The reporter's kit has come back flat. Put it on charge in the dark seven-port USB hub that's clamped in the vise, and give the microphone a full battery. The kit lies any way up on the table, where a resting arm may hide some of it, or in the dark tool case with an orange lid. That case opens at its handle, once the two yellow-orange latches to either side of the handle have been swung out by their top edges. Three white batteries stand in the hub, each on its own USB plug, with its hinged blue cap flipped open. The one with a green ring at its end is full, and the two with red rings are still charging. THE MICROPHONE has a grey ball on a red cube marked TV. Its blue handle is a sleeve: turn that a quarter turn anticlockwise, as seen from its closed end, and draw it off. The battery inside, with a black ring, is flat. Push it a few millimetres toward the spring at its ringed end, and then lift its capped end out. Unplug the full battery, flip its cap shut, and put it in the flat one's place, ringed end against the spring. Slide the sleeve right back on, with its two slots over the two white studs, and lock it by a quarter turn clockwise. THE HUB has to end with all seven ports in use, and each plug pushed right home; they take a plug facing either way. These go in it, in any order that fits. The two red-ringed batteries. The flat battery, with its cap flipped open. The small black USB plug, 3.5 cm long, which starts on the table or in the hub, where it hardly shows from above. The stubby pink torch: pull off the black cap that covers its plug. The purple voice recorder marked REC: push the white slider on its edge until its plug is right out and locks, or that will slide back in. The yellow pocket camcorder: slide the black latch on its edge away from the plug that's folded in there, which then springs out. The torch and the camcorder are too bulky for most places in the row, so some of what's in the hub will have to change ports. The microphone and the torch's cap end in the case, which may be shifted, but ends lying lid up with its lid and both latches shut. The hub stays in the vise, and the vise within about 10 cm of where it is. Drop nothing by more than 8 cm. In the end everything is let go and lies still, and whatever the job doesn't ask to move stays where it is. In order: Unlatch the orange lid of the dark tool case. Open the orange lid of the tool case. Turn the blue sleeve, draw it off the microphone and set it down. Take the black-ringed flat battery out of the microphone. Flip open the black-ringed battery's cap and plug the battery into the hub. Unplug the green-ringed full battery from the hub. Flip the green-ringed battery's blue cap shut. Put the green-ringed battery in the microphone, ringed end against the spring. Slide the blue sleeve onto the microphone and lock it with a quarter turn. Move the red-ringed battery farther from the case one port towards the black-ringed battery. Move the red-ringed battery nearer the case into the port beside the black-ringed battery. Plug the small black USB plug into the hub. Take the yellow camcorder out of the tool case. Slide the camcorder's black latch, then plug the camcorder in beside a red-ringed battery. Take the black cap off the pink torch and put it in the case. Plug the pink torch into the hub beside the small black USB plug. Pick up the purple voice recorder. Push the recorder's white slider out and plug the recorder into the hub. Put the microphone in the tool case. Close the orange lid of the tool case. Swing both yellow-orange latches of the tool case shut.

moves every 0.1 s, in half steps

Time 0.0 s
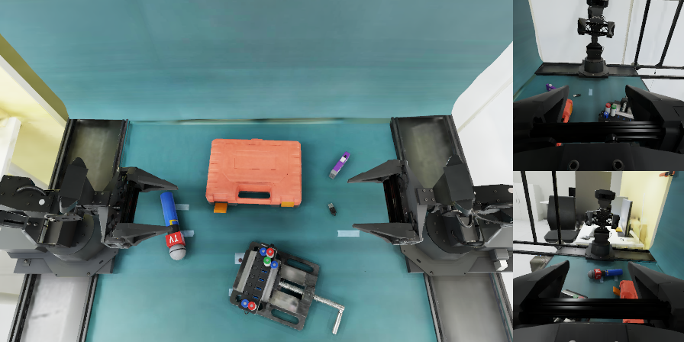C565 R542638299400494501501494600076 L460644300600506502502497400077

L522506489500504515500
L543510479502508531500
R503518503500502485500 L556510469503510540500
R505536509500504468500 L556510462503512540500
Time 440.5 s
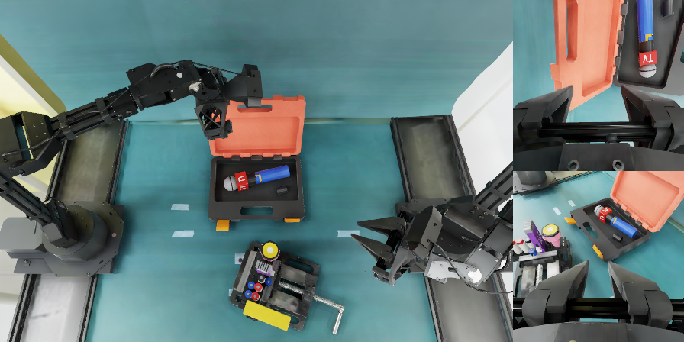C565 R550669294425543551556499583024 L479665365515595526508525404065

L502476544488508487500
L504482534493508486500
L507486531495508485500
L505486535498508484500
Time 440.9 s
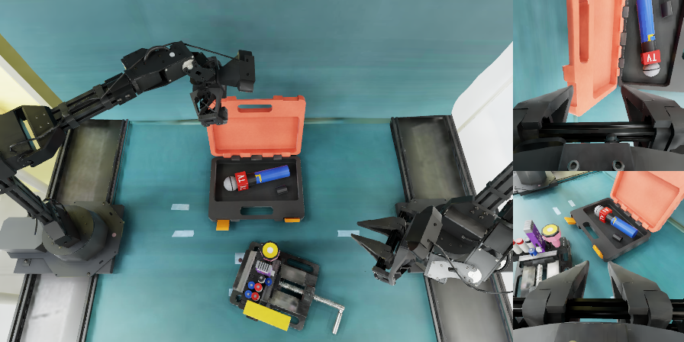C565 R550669294425543551556499583024 L478665370521596520504519402065

L500486537498506484500
L503486529499506487500
L503488525498504488500
L504488523498504488500
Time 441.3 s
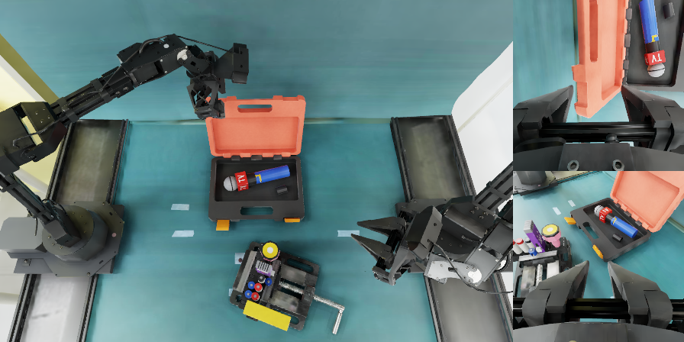C565 R550669294425543551556499583024 L477666374525595517501517401065

L505484526500504489500
L505484526500504489500
L505482519502502490500
L506480513502502490500
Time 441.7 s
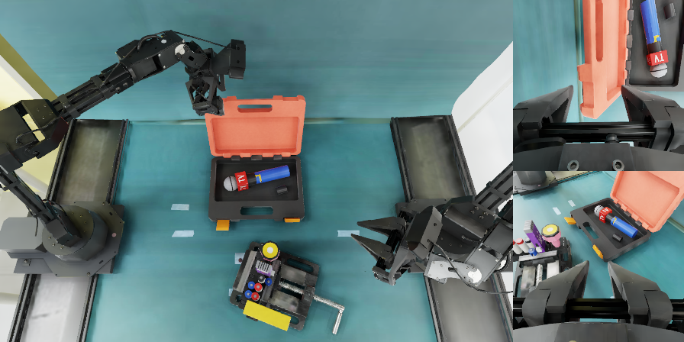C565 R550669294425543551556499583024 L477666376528595515500515401065

L506482511503502493500
L504482510503500493500
L505480509503500493500
L504482510502500494500
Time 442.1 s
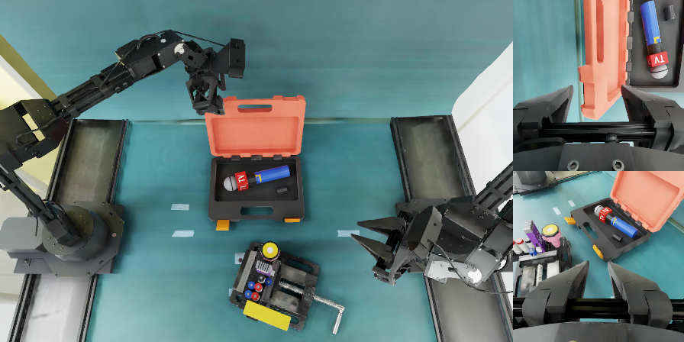C565 R550669294425543551556499583024 L477666377529595515500516401065

L504484506
L502488505
L501492503
L500494500
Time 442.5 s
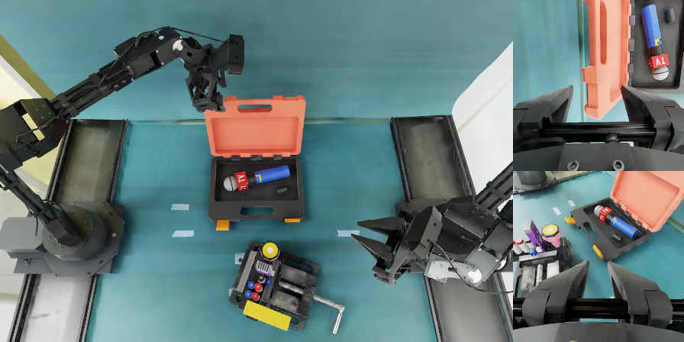C565 R550669294425543551556499583024 L478664378530594516500516401065

hold
hold
L508522501
L517544505
L524566505
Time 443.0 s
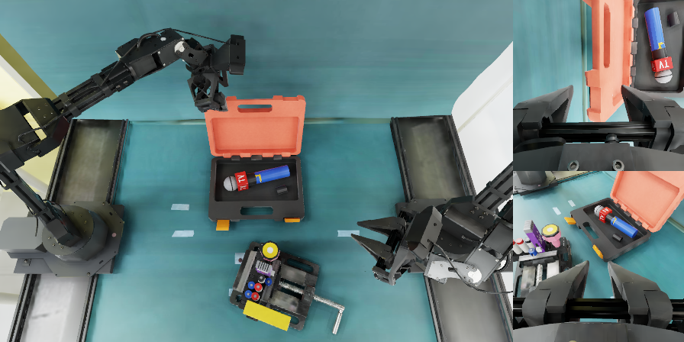C565 R550669294425543551556499583024 L479666379532593517501518402065

L523578503
L519566497
L513550494
L509530484
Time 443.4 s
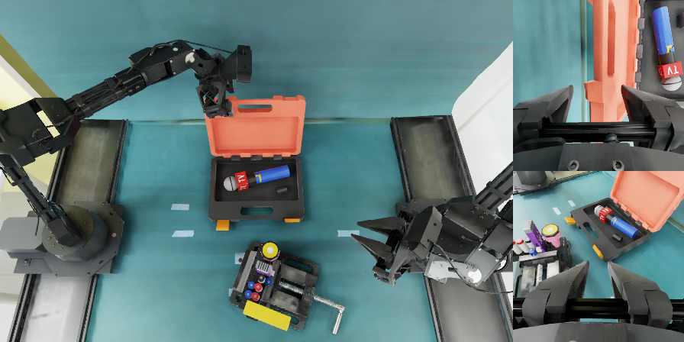C565 R550669294425543551556499583024 L482674381532593517501517402065

L505520476499502502500
L503506460503502503500
L503496445506502502500
L501484429508502501500
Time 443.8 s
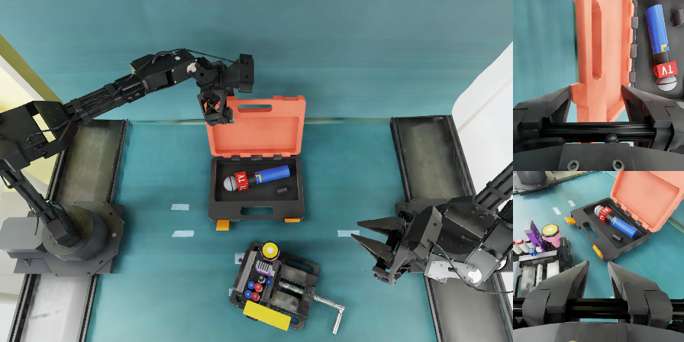C565 R550669294425543551556499583024 L482675375530593519501519402065

L502484421511502500500
L500490416511502500500
L501498412511502500500
L499506411510502502500
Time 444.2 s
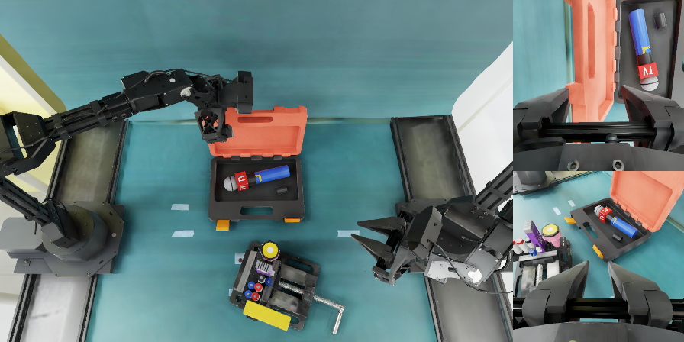C565 R550669294425543551556499583024 L483672363531592525501526403065

L500510414512502503500
L498518419512502503500
L499520422512504503500
L498524430512504503500
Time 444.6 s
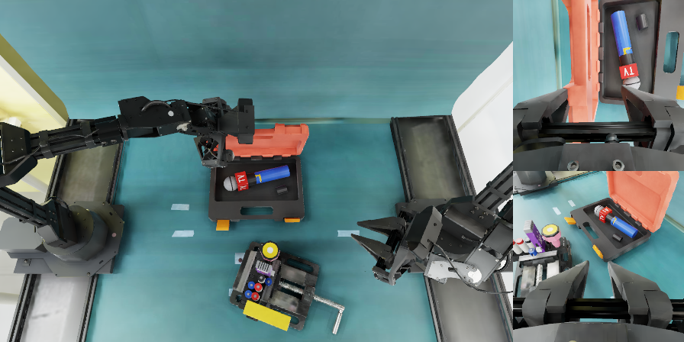C565 R550669294425543551556499583024 L483673350531590531501532405065

L498526436512502503500
L497530443513502501500
L495534448512502503500
L495538453512502503500
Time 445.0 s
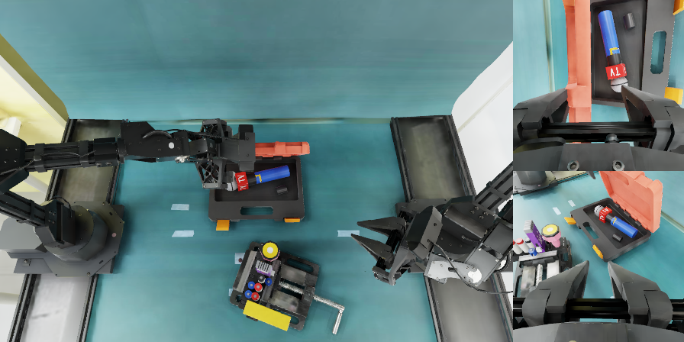C565 R550669294425543551556499583024 L483677341531588537502538408065

L495540455512502503500
L496546457514504502500
L495550459514504502500
L494556461514504503500
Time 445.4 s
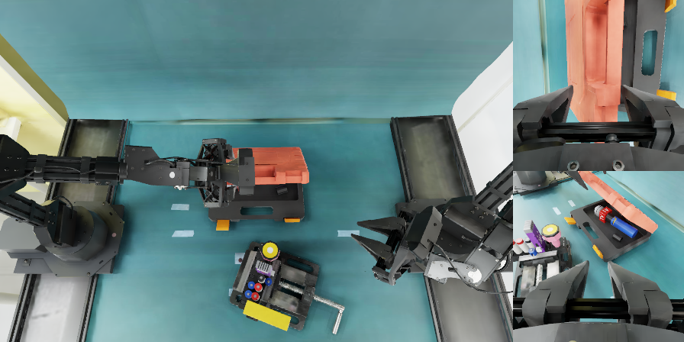C565 R550669294425543551556499583024 L483683334532584543502545411065

L494564461513504505500
L494570461513502505500
L493574463513502505500
L492576467515504506500
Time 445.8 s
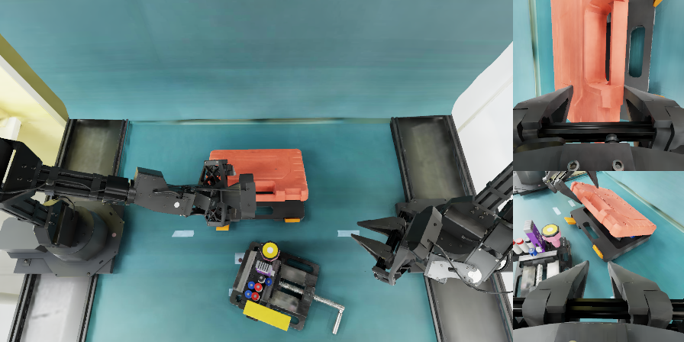C565 R550669294425543551556499583024 L484692328532581549503550414065

L492576471515504506500
L492556482510504506500
L492550488509504506500
L490550492509502506500
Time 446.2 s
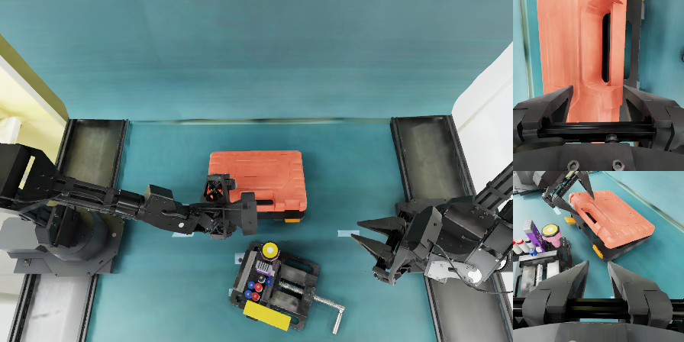C565 R550669294425543551556499583024 L484700324532579552502555416065

L490542494507502505500
L489538496507502505500
L489534496507502505500
L489530489505502504500
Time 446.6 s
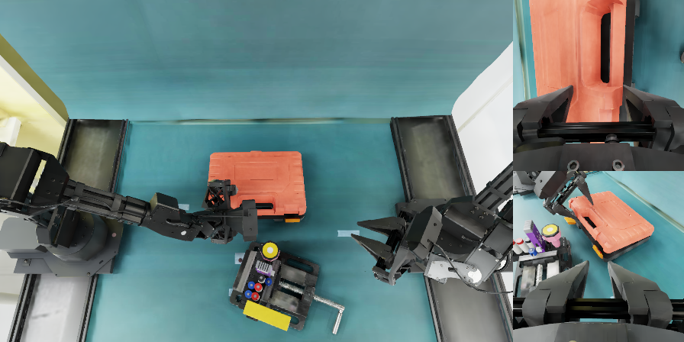C565 R550669294425543551556499583024 L484704324532578554502557418065

L486522486504502506500
L488516487502502505500
L490514483
L487514484
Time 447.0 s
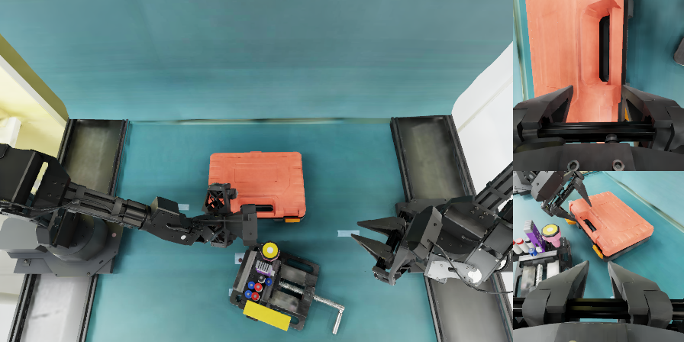C565 R550669294425543551556499583024 L484705321532578554501557418065

L488512482
L490510483
L491510490
L492510493
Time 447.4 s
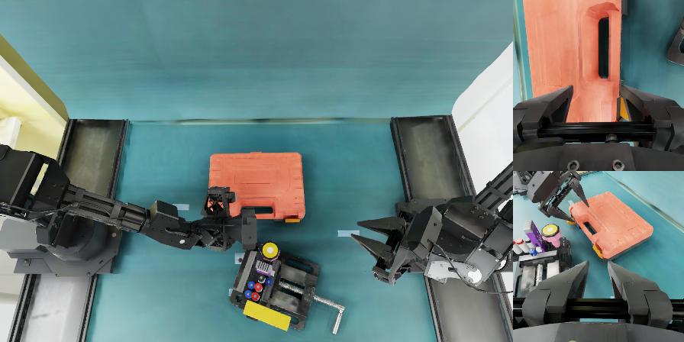C565 R550669294425543551556499583024 L484705320531578554501557418065

L493510497
L493510497
L494508498
L493510497
L494510498
